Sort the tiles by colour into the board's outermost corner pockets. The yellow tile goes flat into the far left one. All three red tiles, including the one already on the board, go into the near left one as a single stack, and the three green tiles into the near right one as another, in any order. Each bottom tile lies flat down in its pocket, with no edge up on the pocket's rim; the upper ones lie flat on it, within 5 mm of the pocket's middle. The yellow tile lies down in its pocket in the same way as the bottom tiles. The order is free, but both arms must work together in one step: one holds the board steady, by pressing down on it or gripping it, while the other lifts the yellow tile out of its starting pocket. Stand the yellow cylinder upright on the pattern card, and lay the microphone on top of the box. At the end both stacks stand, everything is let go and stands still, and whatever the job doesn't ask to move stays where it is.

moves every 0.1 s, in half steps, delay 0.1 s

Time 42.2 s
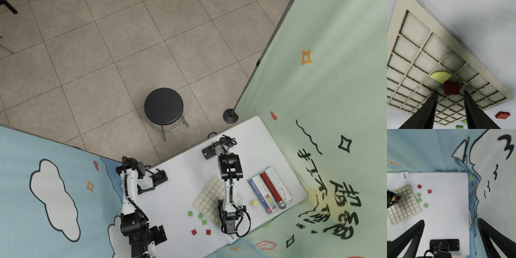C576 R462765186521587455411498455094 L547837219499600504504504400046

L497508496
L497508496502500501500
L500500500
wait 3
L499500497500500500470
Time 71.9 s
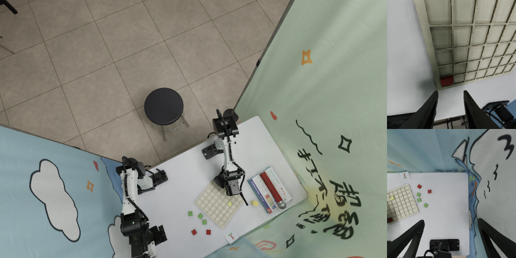C576 R462765186521587455411498455094 L541831257476597490431476432046

L510490494501560485500
L511492497501560485500
L511492497501560485500
L512492499499560484500
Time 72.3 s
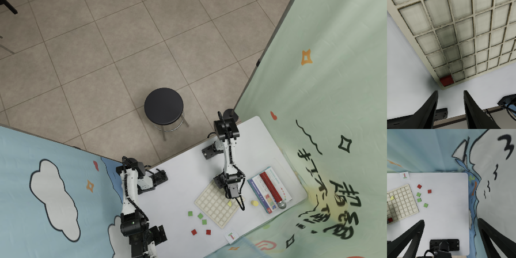C576 R462765186521587455411498455094 L542830257480598496414480452046

L514492499499560484500
L514496499499560484500
L515498497499560484500
L514502496498560483500
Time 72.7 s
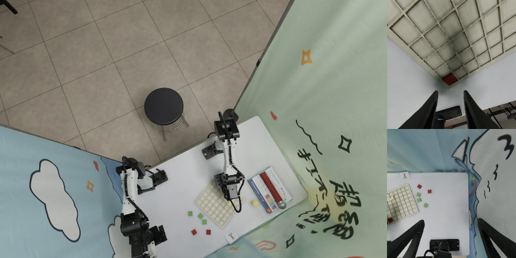C576 R462765186521587455411498455094 L543830258485599499404485477046

L513504493497560485500
L509506491495560484500
L509510491494560486500
L507512490494560486500
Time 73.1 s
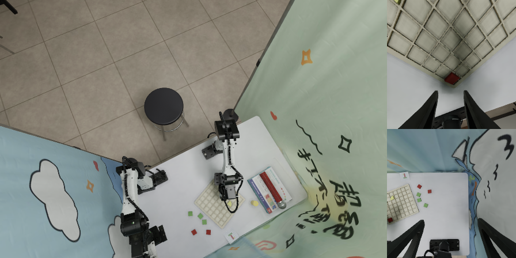C576 R462765186521587455411498455094 L544830258490600501401490504046

L507514490491560486500
L507516490490560485500
L506516489489558487500
L507512486486558488500
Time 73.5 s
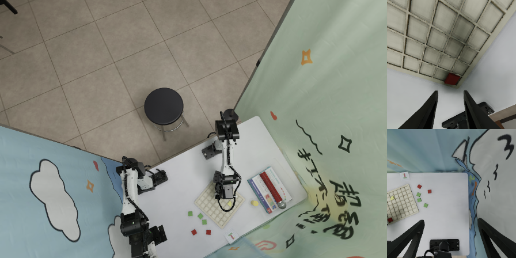C576 R462765186521587455411498455094 L544832259495600501405495531046

L507508483483558489500
L506508485483560489500
L504508484483560489500
L504506484486544493500
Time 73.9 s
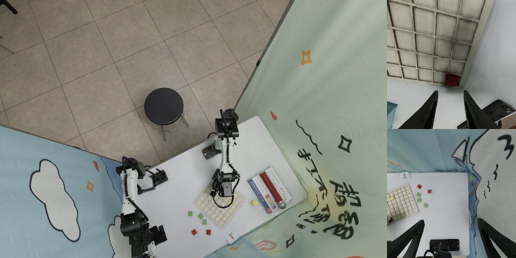C576 R462765186521587455411498455094 L544833259498600497416500555046

L505504482488528493500
L505502482491516495500
L504502484493510496500
L503502486494506494500
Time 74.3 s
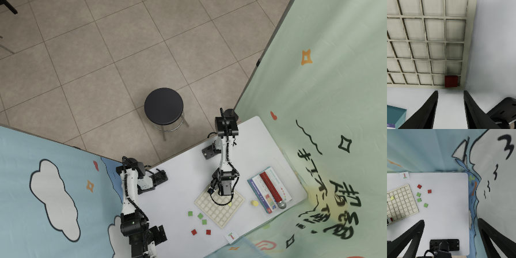C576 R462765186521587455411498455094 L544833258498600494424502565046

L503502486494504494500
L503502486494504494500
L503502486495504497500
L502502488495504497500
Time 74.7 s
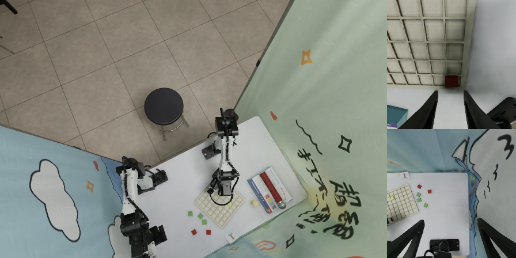C576 R462765186521587455411498455094 L544833258499600494425503566046

L502502488495504497500
L505502487495502497500
L504502488495502497500
L505502487495502497500
L505502487495502497500
L505502487495502497500
L505502487495502497500
L505502487496504495500
L503502490496502495500
L502502492
L502502496
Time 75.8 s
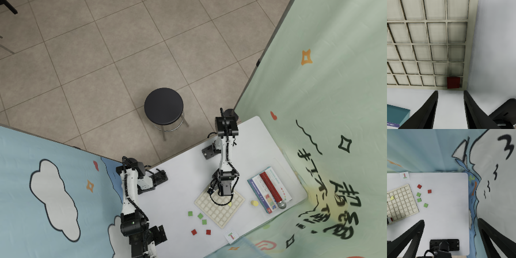C576 R462765186521587455411498455094 L545833257499600492426505567046

L500502496
L499502497
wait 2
L499502497
L499508502503502499500
L500514504507502499500
L500518509511502501500
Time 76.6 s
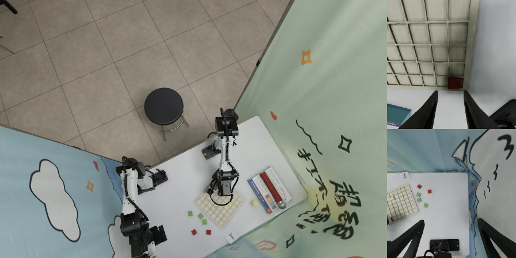C576 R462765186521587455411498455094 L545833257500600492426505567046

L500516509511502501500
L500514509509502500500
L501514507509500500500
L500516509511500501500
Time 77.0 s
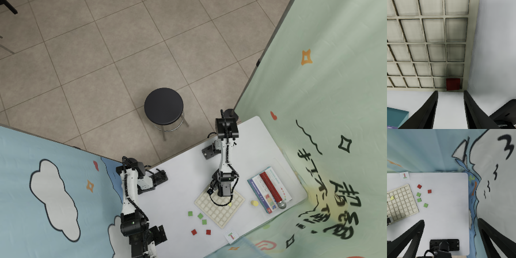C576 R462765186521587455411498455094 L545835258500600495426503567046

L499518511511500501500
L500516509511500501500
L500516509511500501500
L499518511512500499500
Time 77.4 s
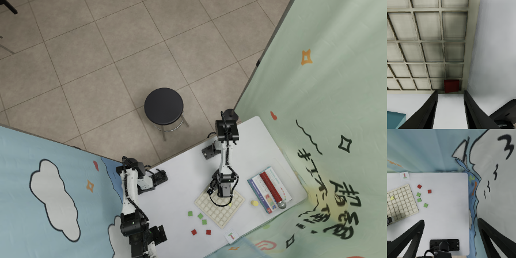C576 R462765186521587455411498455094 L545837259500600499426500567046

L499516511511500501500
L500500500500500500500
hold
L500498500
L499496502
hold
L499498502500500500470
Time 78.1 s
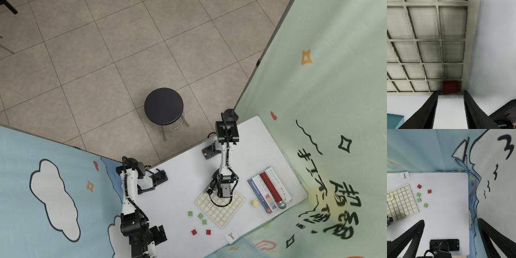C576 R462765186521587455411498455094 L545837259500600501426499568046

L499498502500500500470
L500486496493500501483
L499474488487500500493
L499466486480500499493
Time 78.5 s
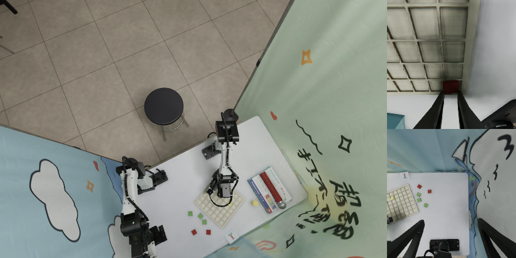C576 R462765186521587455411498455094 L545837258500600499426501568024

L500466487480500499493
L501470494488500501490
L504474500
L510478507505498487490
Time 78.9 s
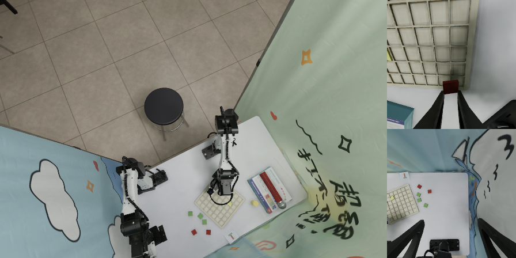C576 R462765186521587455411498455094 L545832256500599488426508567024

L515476510508496472490
L517482507509494462490
L518490505510490456490
L518500505512488465490
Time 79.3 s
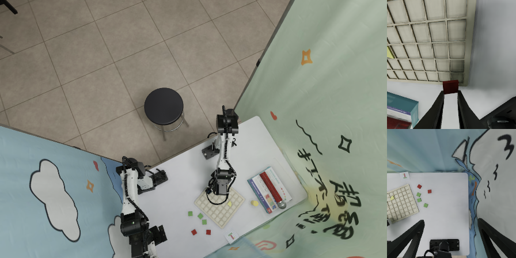C576 R462765186521587455411498455094 L545831257512599491430515570024

L516504504510488476490
L512502499507490486490
L504502497506496492490
L500500496507496495490
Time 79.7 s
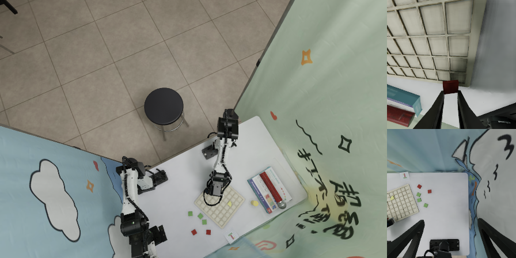C576 R462765186521587455411498455094 L546833258522597496430519569024

L501496494505496496490
L502492492
L502490492
L502490492
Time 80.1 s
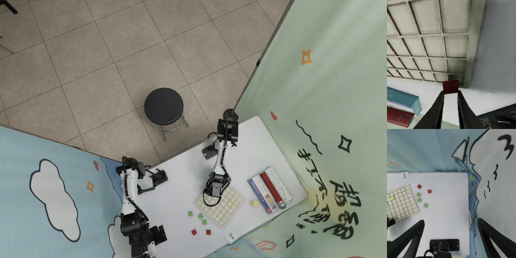C576 R462765186521587455411498455094 L546834259523597499431517570024

L502490492
L502492496
L503496504
L503500506
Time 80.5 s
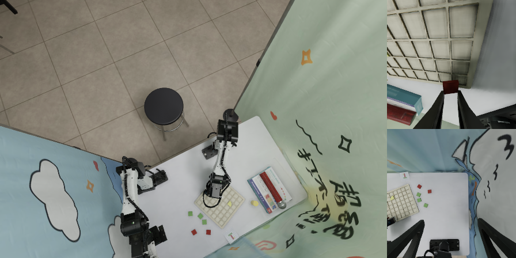C576 R462765186521587455411498455094 L546833257524597498430519569024

L502500505
L502500505
L502500505
L502500505
L502500505
L502500505
L502500505
L502500505
L502500505
hold
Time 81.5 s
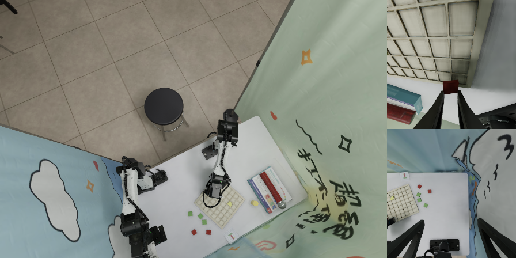C576 R462765186521587455411498455094 L546833258524597499430519569024

hold
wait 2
L501506503507506499490
L501512503512512499490
L501510503512512499490
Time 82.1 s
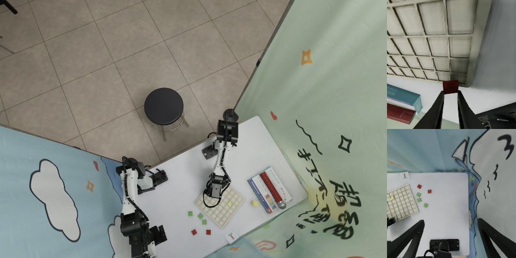C576 R462765186521587455411498455094 L546833258525597500430518569024

L501508503509512500490
L502504501506508501490
L501506503507506499490
L501508503507506499490
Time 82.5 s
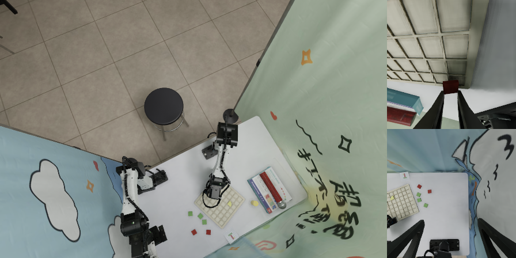C576 R462765186521587455411498455094 L546835259525597504432515572024

L502508505507506499490
L502508505507506499490
L502510505507504499490
L500500500500500500490
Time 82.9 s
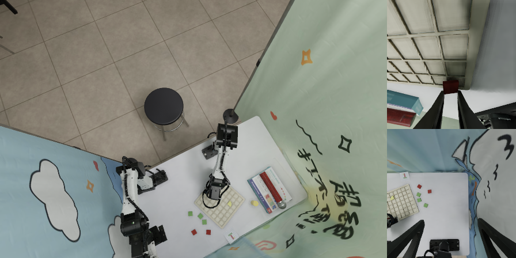C576 R462765186521587455411498455094 L546835259526596506432514572024

hold
hold
hold
L500500500
L499498497
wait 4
L496500500
L490502502500504500490
L486502501
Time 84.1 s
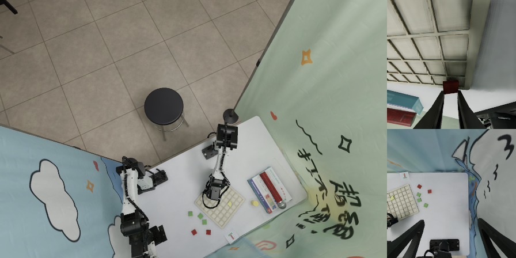C576 R462765186521587455411498455094 L546835259526596506433513573024

L484502501
L486502501497502501490
L486502501
L487502502
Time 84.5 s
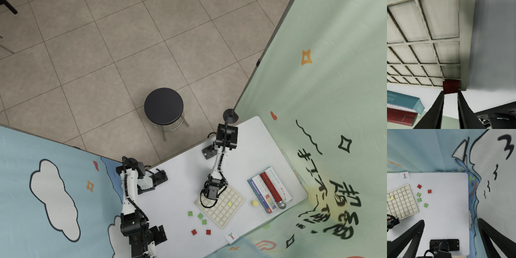C576 R462765186521587455411498455094 L544835259527596505435514574024

L492502502
L496502503
L496502503
L496502503
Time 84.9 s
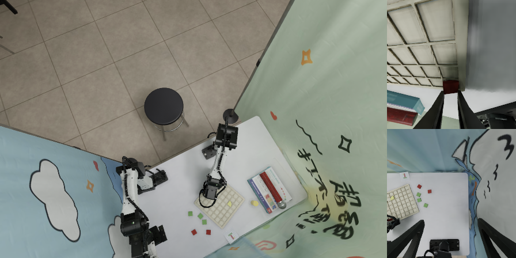C576 R462765186521587455411498455094 L543835259527596505435515574024

L496502503
L496502503
L496502503
L498502504
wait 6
L499502502
L498504504
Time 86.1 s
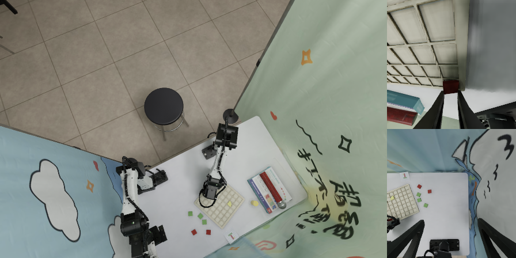C576 R462765186521587455411498455094 L543835259527596504434515574024

L499504502
L499504502
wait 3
L500502500500500500514
L500500500500500500514
L500500500500500500511
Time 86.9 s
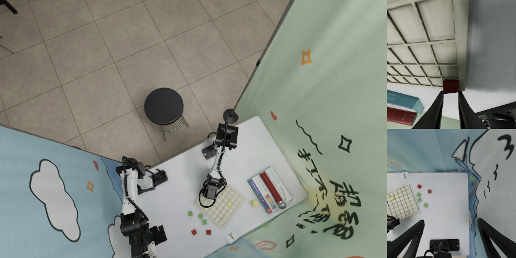C576 R462765186521587455411498455094 L543835259527596504434515574031

hold
hold
hold
L501500498500496513506
L499500497498490529506
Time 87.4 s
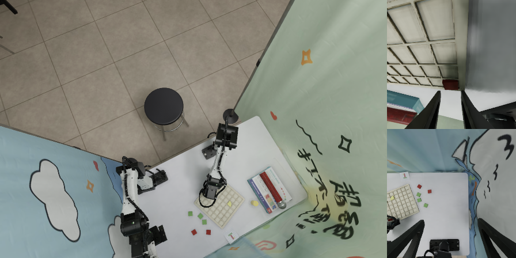C576 R462765186521587455411498455094 L543835259527596504434515574037

L499500497497486539500
L496500495498488546500
L489502494497496544500
L485502494497500539500
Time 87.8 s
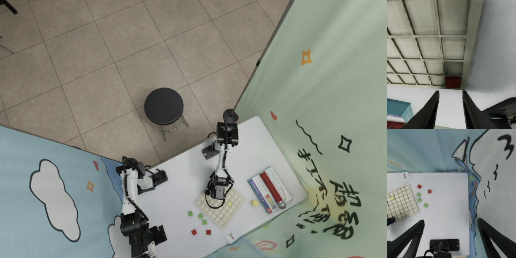C576 R462765186521587455411498455094 L545835259510599506425504567042

L485500494495504527500
L488500493495506518500
L490500493496506512500
L495500493496504507500
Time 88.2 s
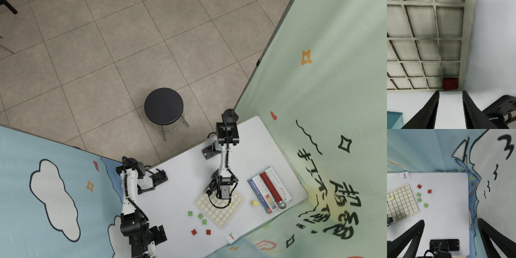C576 R462765186521587455411498455094 L543836259499600505425496566042

L497500494497502505500
L498500495
L498500495
L498500495
L498500495
L498500495
L498500495
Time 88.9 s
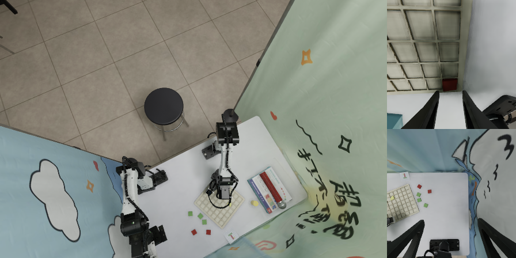C576 R462765186521587455411498455094 L543836259498600505426495567042

hold
hold
hold
hold
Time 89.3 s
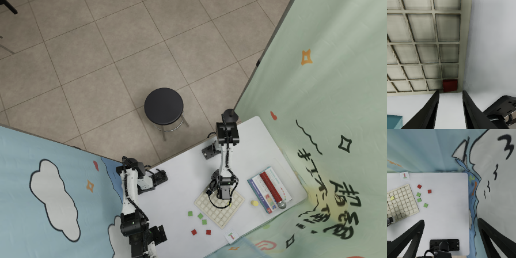C576 R462765186521587455411498455094 L543836259496600504426495567042

L503502495
L504504493496500498500
L503506495498500499500
L501508498
L501510503505500498500
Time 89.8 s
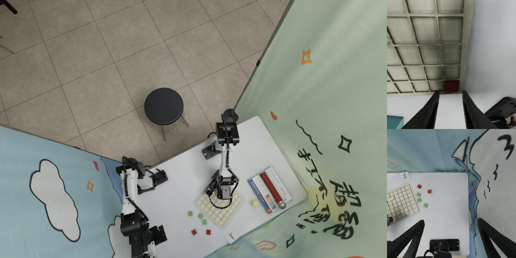C576 R462765186521587455411498455094 L543836258496600503426495567042

L502512505507500499500
L501514507510500498500
L501514507510500498500
L501514507510500498500
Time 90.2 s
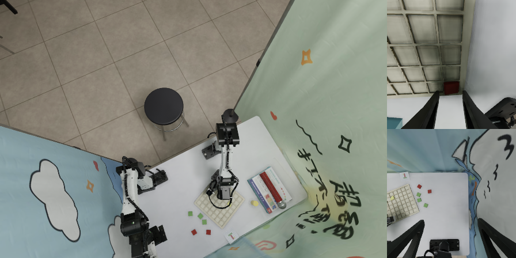C576 R462765186521587455411498455094 L543837258496600504426494567042

L501514507510500498500
L500500500500500500500
hold
hold
hold
L500500500
L499498497498500499500
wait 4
L497498501500500500495
L496498503500500500495
L494498506503500499492
